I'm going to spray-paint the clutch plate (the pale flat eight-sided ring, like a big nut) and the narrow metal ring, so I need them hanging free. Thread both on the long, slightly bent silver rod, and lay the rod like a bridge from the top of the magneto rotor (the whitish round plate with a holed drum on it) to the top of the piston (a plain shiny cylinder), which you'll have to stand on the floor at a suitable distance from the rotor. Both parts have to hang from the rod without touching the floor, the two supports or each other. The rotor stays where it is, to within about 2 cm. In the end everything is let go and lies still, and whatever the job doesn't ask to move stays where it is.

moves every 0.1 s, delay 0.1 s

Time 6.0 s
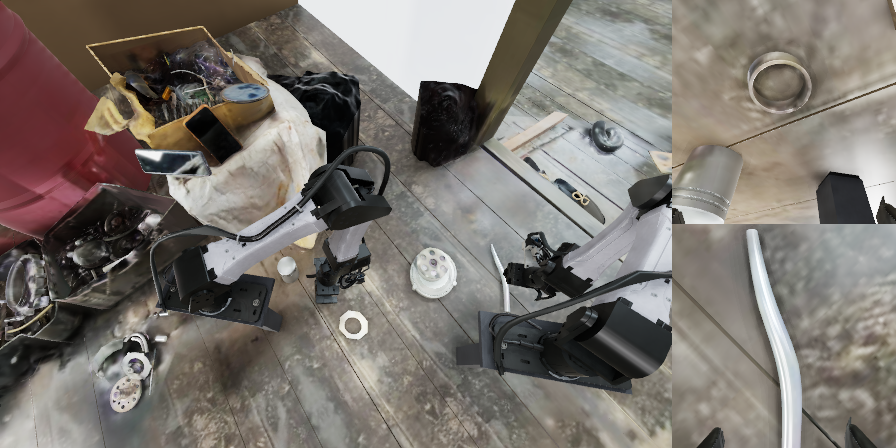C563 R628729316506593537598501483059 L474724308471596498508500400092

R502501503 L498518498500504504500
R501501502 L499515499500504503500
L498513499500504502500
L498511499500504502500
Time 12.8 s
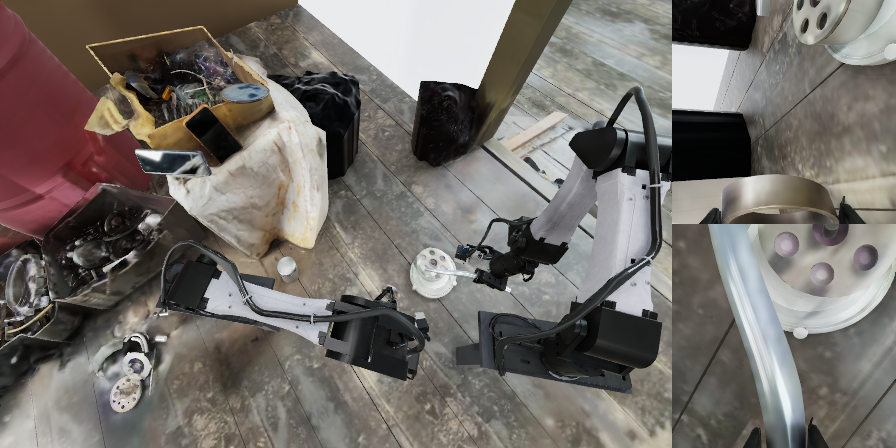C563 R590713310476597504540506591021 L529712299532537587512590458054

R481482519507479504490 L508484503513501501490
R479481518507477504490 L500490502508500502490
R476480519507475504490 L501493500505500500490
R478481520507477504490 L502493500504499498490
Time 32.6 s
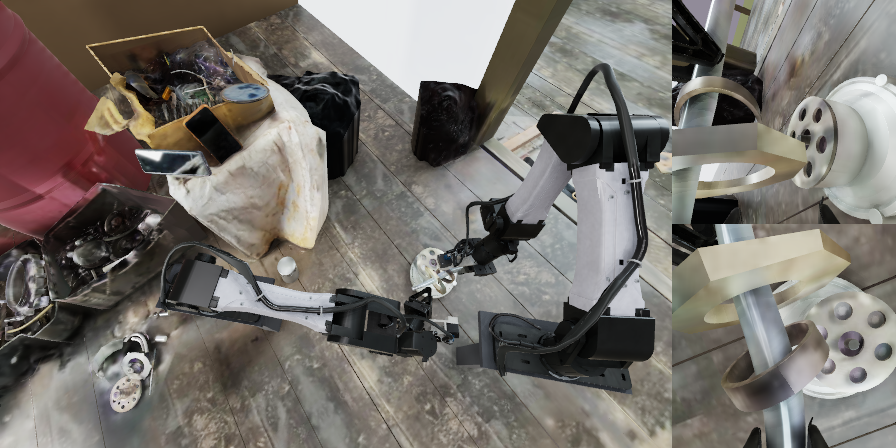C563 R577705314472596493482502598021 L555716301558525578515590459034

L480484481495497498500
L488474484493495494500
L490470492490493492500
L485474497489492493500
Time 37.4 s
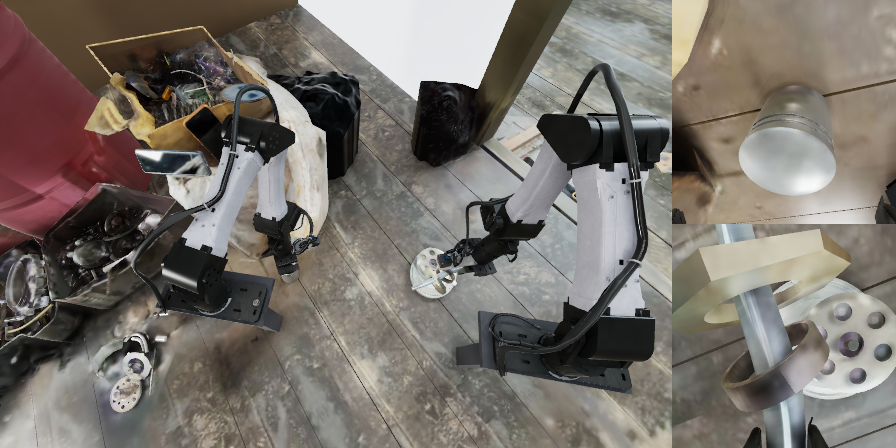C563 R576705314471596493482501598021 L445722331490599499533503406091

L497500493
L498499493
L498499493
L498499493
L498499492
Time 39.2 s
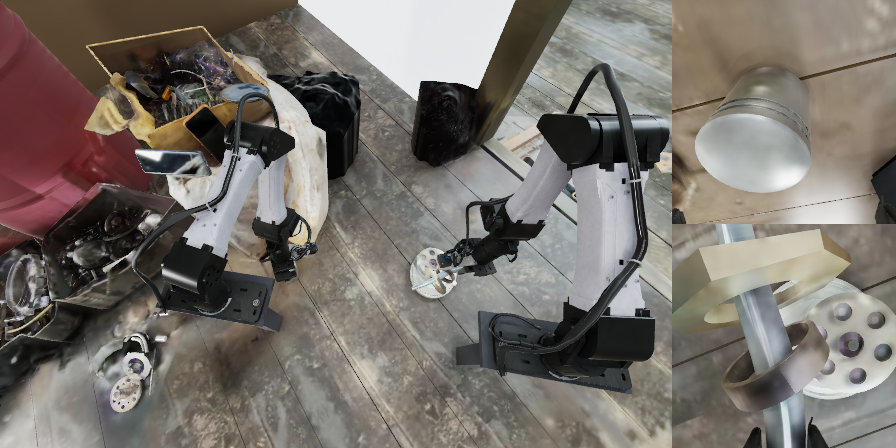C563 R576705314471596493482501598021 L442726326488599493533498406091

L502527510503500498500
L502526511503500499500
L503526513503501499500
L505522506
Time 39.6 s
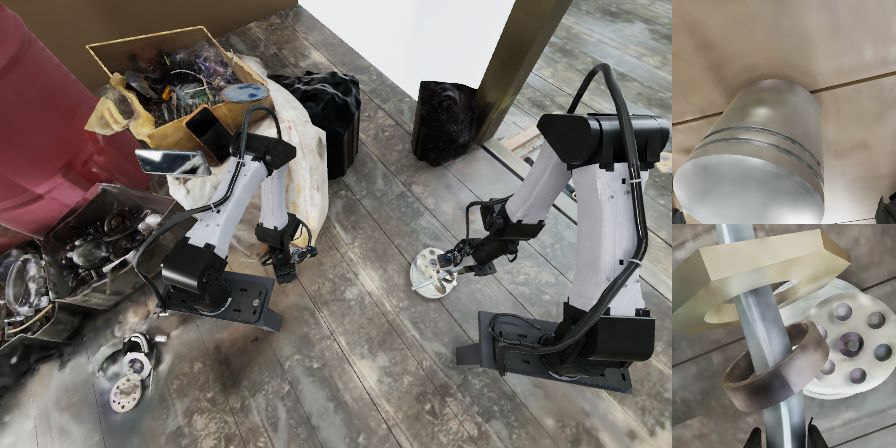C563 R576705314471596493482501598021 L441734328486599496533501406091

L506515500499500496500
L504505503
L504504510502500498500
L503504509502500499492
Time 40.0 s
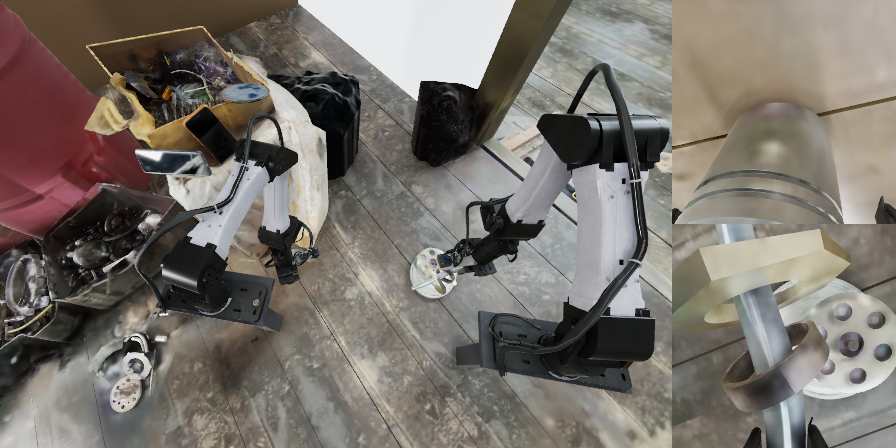C563 R576705314471596493482501598020 L442738327488599495533499406091

L502504508502500499492
L502503506502500499460
L502502506502500499460
L502502506501500500460
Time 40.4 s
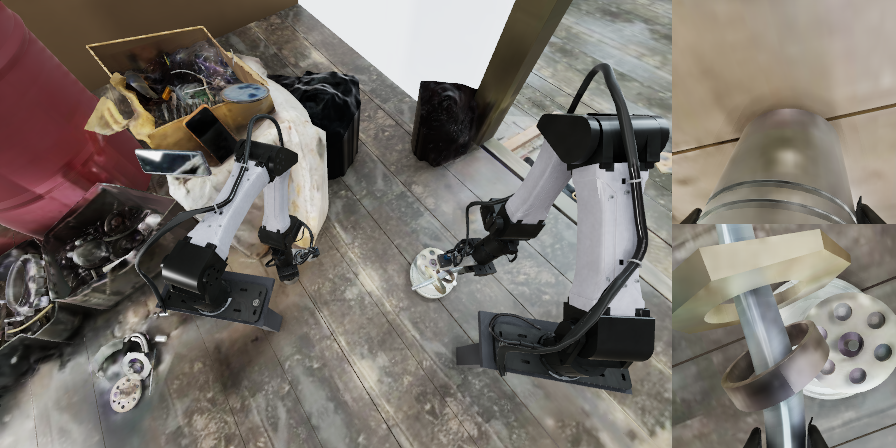C563 R576705314471596493482501598020 L443739328489599495533499406070

L501502506501500500460
L502502507502500500460
L502495503
L503489503
L510484504501498500490
L517478502501495500490
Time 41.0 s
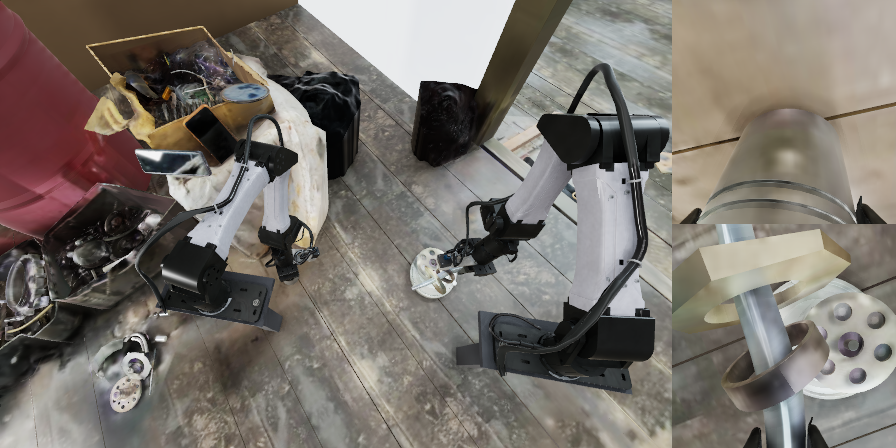C563 R576705314471596493482501598020 L442739327489599494533498406070

L527478506503490499490
L534482510505486498490
L538487508505481499490
L539489503503479499490
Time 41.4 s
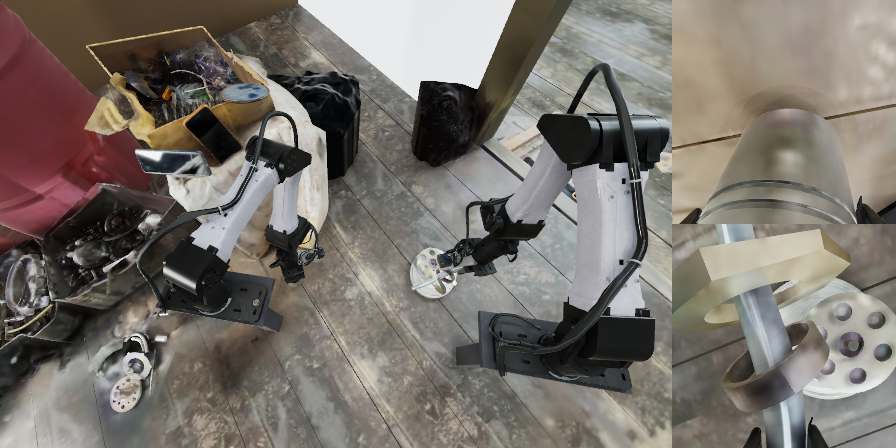C563 R576705314471596493482501598020 L449735324488599493538498408070

L541491503504477499490
L545492508505476498490
L548492510506475498490
L549492510506475497490
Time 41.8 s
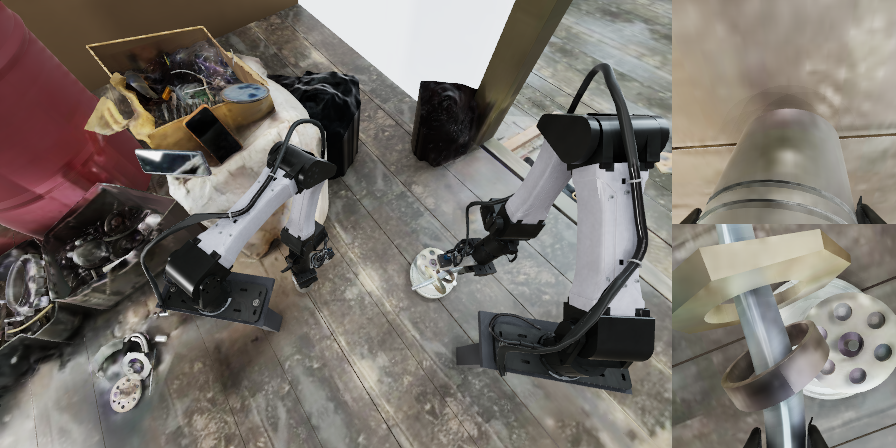C563 R576705314471596493482501598020 L458735319487599490553498415070

L549492508505475497490
L549492507505475497490
L550491506505475497490
L551490506505476497490
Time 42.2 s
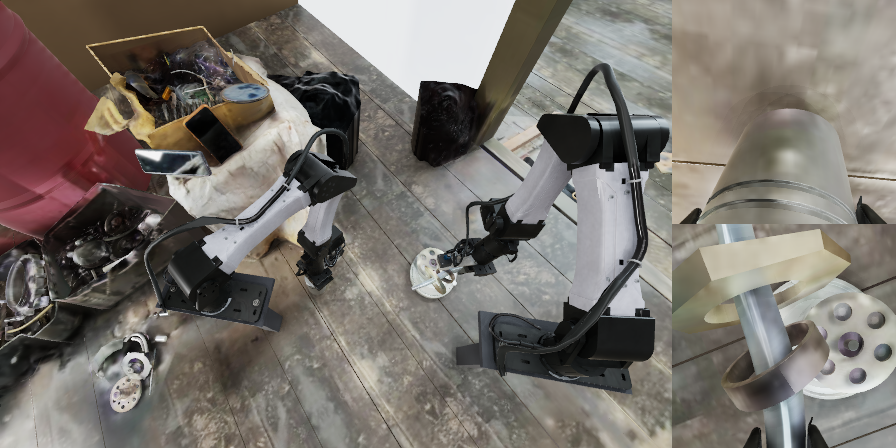C563 R576705314471596493482501598020 L469735317488599489569500427070

L552490505504476497490
L551490504504476497490
L553490505504476496490
L554489504504476496490
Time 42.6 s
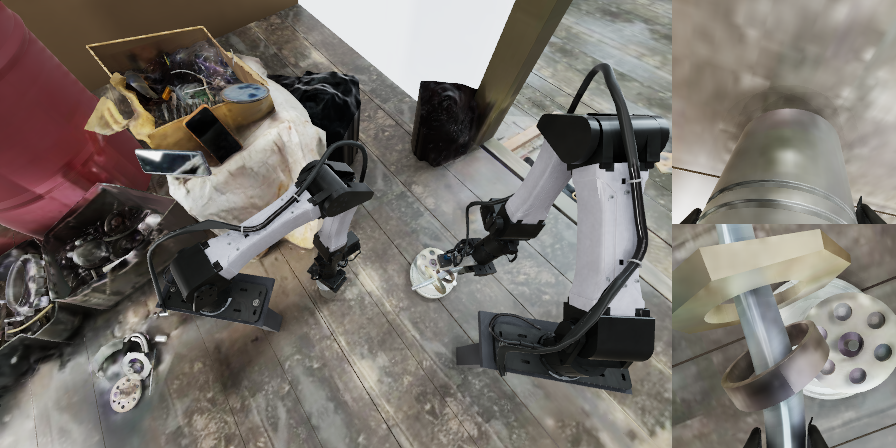C563 R576705314471596493482501598020 L479735314489599488581502442070

L554489502504477497490
L555489502504477497490
L555489501504477496490
L554489501503477496490
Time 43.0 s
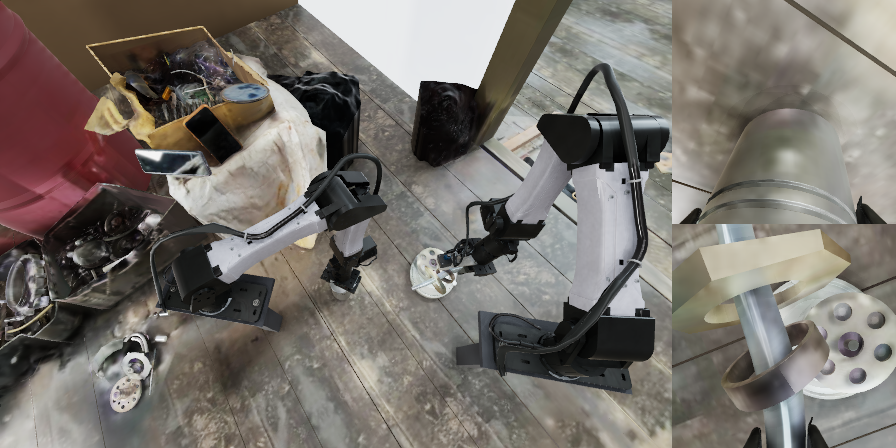C563 R576705314471596493482501598020 L491736311491599488591503459070

L551489499503477497490
L551490498503477497490
L550491496502477497490
L548492495502477497490
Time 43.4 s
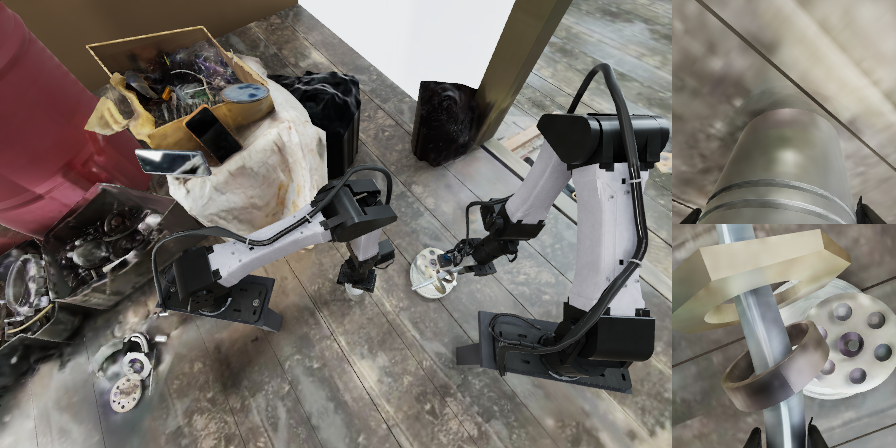C563 R576705314471596493482501598020 L504735310494599488597503478070

L543495494502479498490
L537499492501480499490
L528505492500484500490
L519509492500486501490
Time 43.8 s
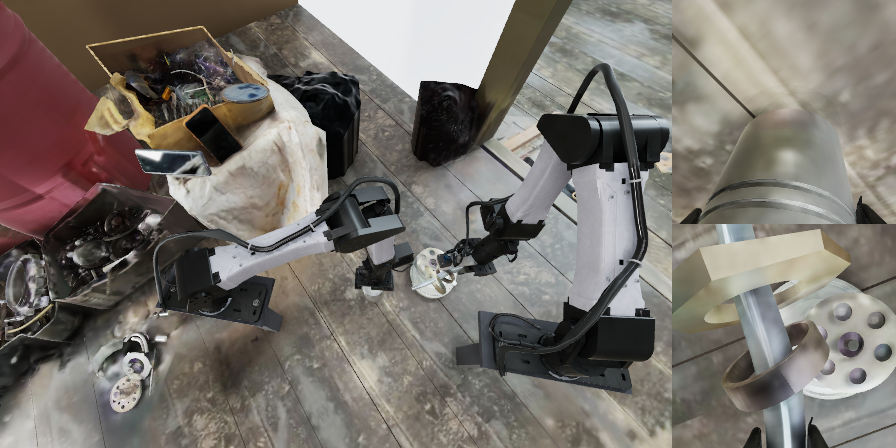C563 R576705314471596493482501598020 L517734308499599489600501495070

L511511495500490501490
L507512497501493500490
L506510499501496500490
L506508500
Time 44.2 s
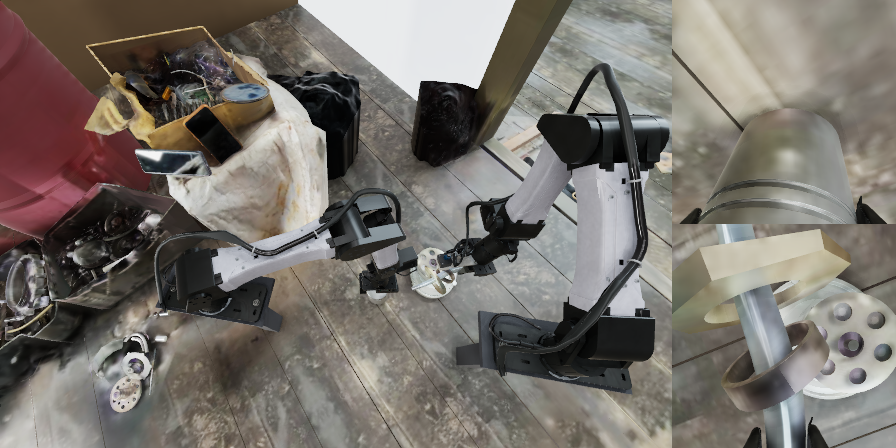C563 R576705314471596493482501598020 L519738307498599488600502504070

L507506501
L504507500
L501507500
L500508500
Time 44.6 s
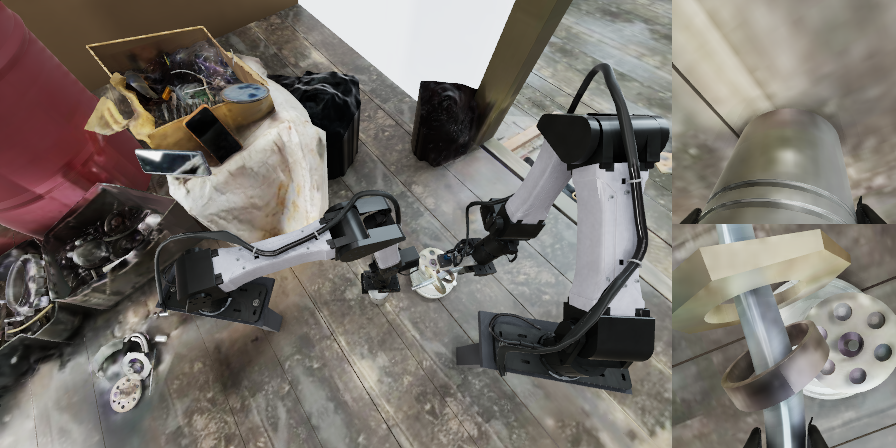C563 R576705314471596493482501598020 L521739307498599487600502505070

L500508500501499500522
L500508499501499500522
L499508499501499500518
L501503500
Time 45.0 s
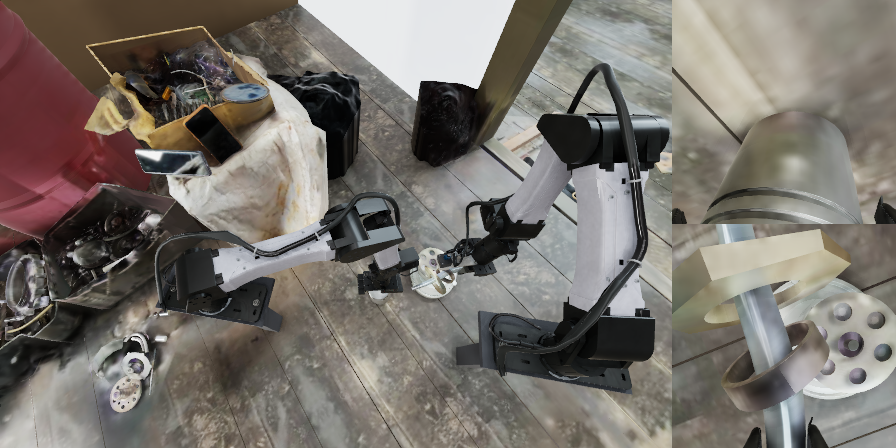C563 R576705314471596493482501598020 L520740307498599487600503505090

L505500501
L506500502
L503490501
L501480501
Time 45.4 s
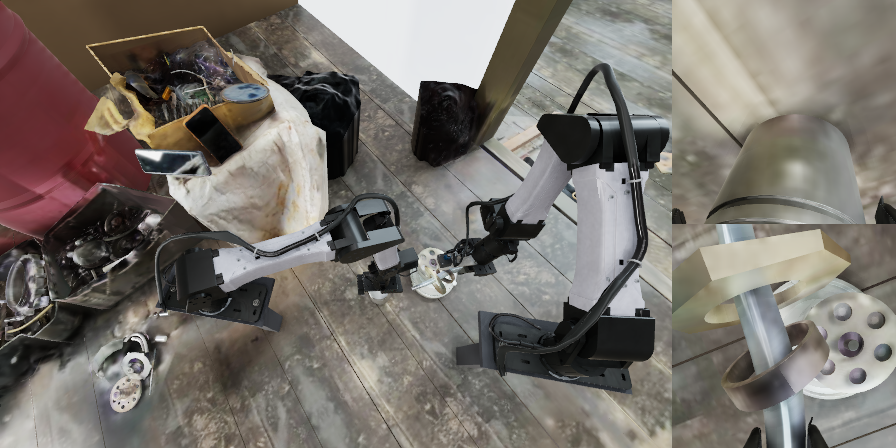C563 R576705314471596493482501598020 L520741307498599487600502506091

L501468507500499500500
L511454518499497498500
L520459519500498496500
L521459527498496495500
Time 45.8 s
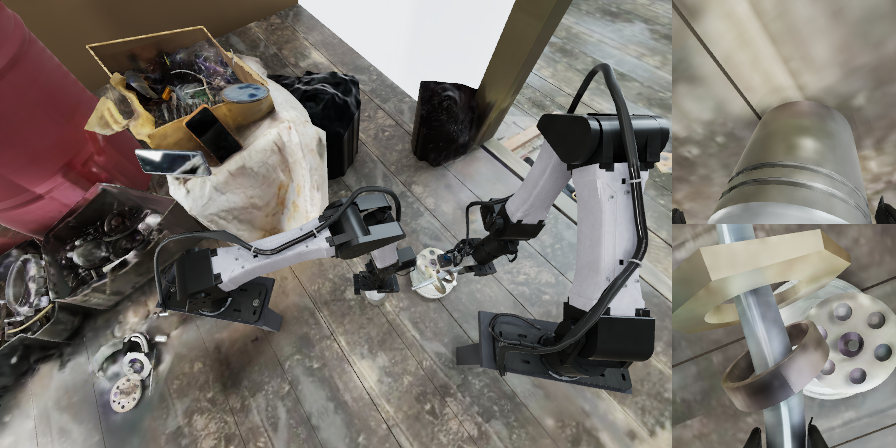C563 R576705314471596493482501598020 L518735307496599486600505508091

L514462529495496496500
R493505503 L512463536493494496500
R486510507 L517463543492494494500
R486510506 L523468535495497493500
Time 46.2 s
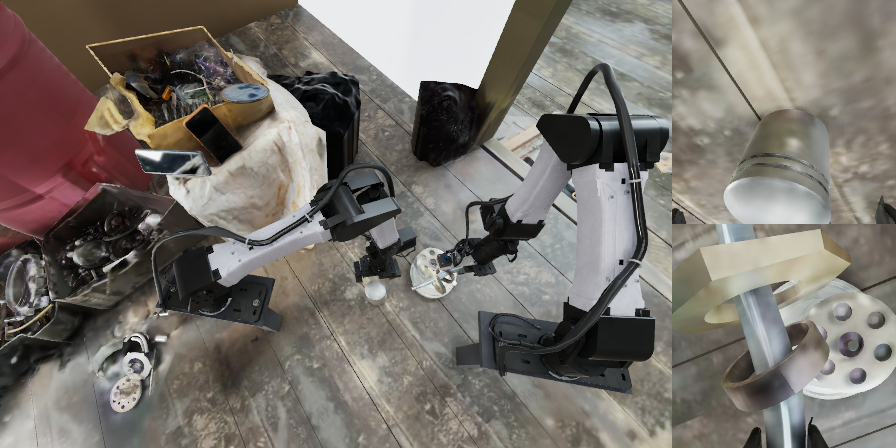C563 R576705314471596493482502598020 L518728315496598480599507516091

R483512506 L526467536496497491500
R481514507 L524465537495496492500
R484513506 L522468531496497493500
R482513507 L522468538496496492500
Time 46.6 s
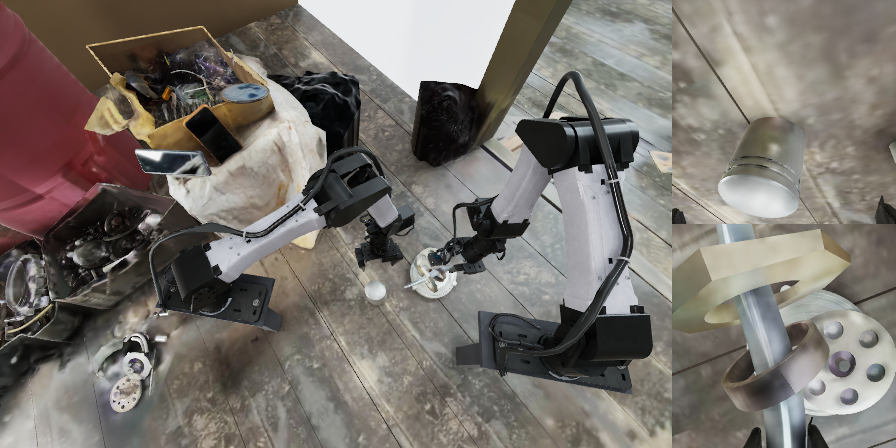C563 R571709316472596493481502598020 L521723325500596474597506522091

R481515507 L519467538494496493500
R483513507 L518473532495497493500
R484513505 L513478531495496494500
R486512505 L505484523493497497500
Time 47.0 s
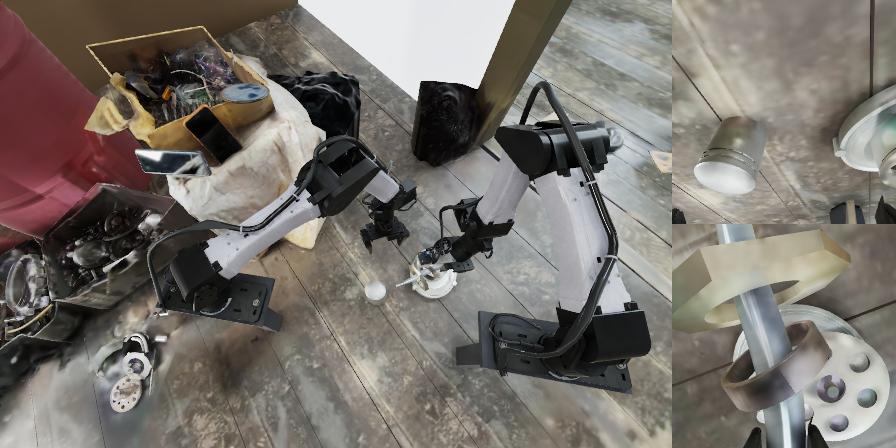C563 R566713319472596493481502598020 L527714337507595470596502529091

R486513505 L503488521493497497500
R489509504 L500494514495498497500
R490511504 L499498505497500498500
R489513504 L498500498497501499500
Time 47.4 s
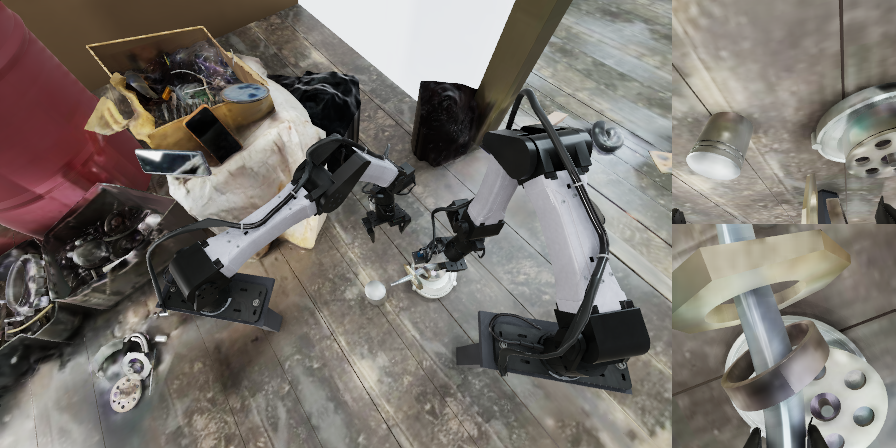C563 R563716320472596493482502598020 L528710344510594466594502533091

R488514504500501500490 L498501496497501499500
R490510502 L497501496
R492508503 L497501497
R493509504 L497501498
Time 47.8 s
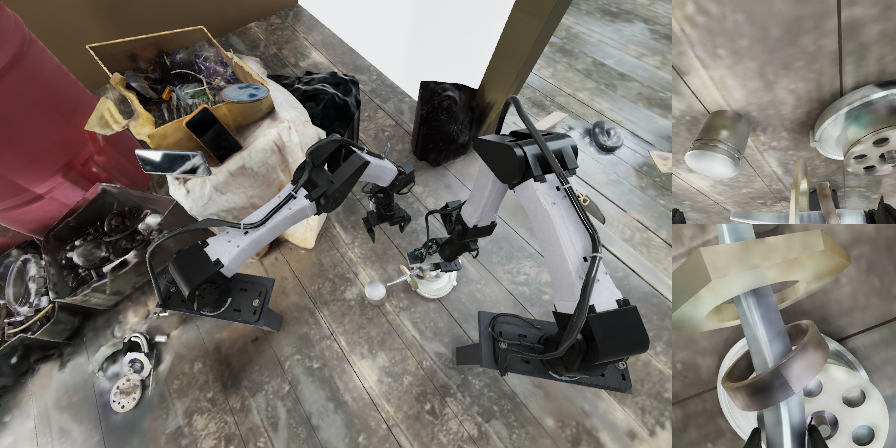C563 R560719321472596492483503598020 L529710343511593465594501533091

R493510504 L497501498
R493510503 L498501500
R493510502
R494508502
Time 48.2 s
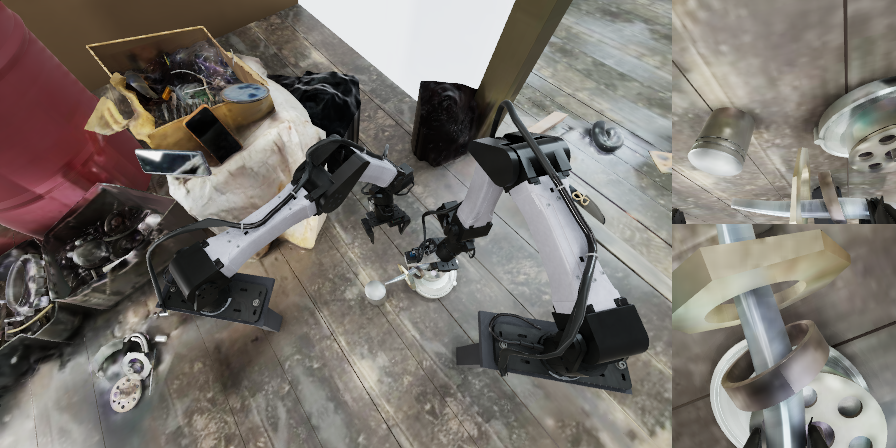C563 R559721322472596493483503599020 L528711343511592463595501532091

R495506501
R496504501
R497504502
R497503502
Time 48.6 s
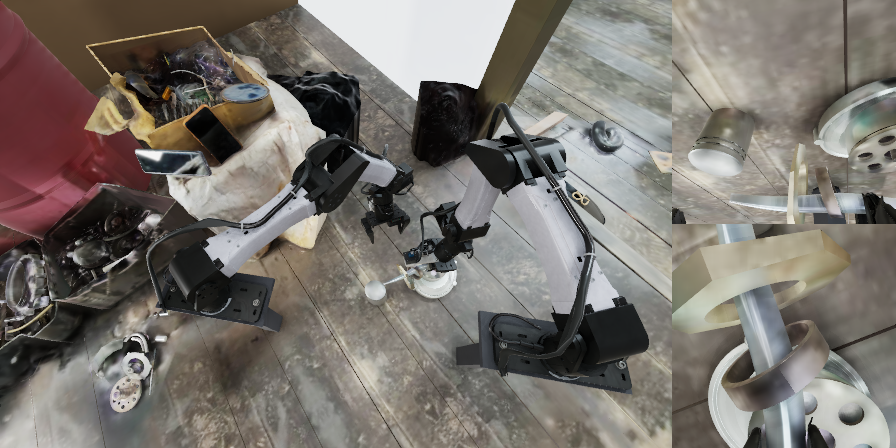C563 R559722322472596492484503599020 L528711343511592463595501532091

R497503502
R497502500
R498502500
hold
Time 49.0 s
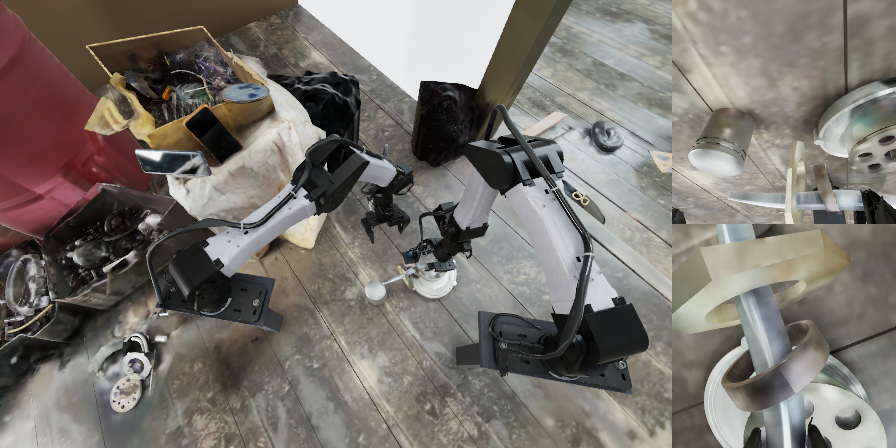C563 R558723322472596493483502599020 L528711343511592463595501532091

hold
hold
hold
R496505498500499502490
R492509497499497504490
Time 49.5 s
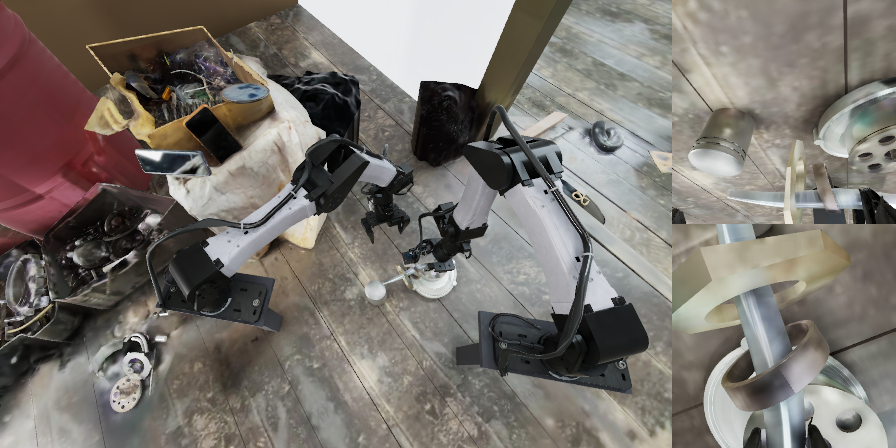C563 R558723322472596493483502599020 L528711343511592463595501532091

R490513495498497504490
R491513494498497504490
R492511494499497504490
R494509495499497503490
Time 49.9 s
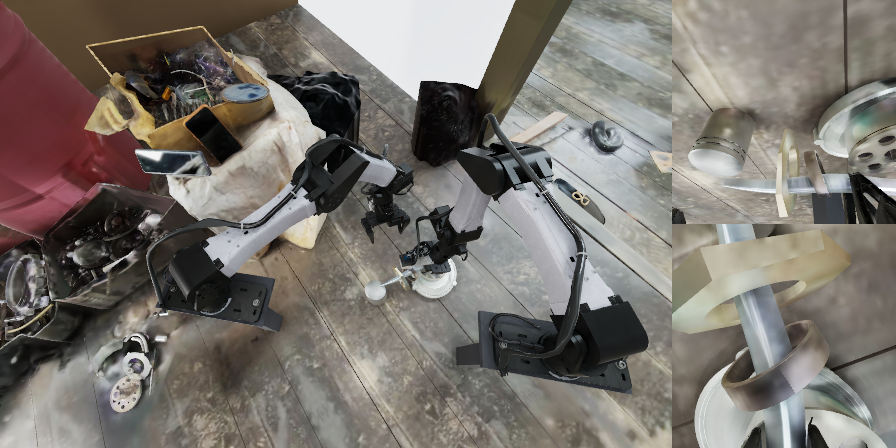C563 R556727322470595492482503598020 L528711343511592463595501532091

R495505496499497503490
R495504499500497502490
R496505499500497502490
R497507498500497502490
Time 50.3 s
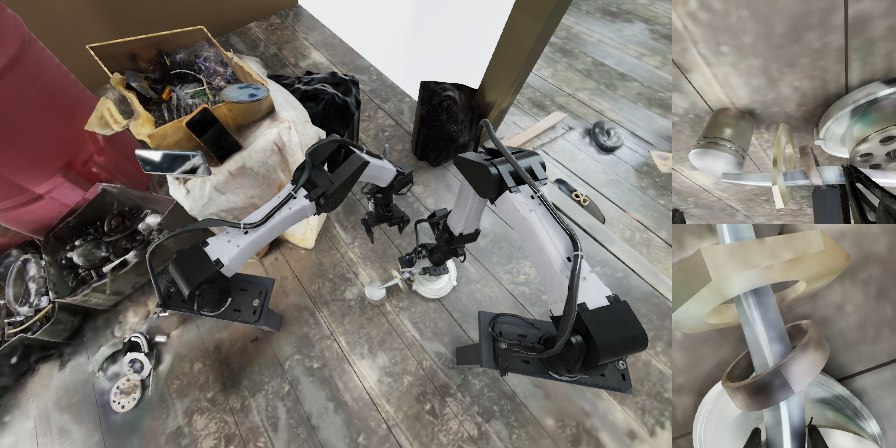C563 R554730321469595491481503598020 L528711343511592463595502532091

R498505496499498502490
R498503496
R498503496
R498503496
R498504496
R498504496
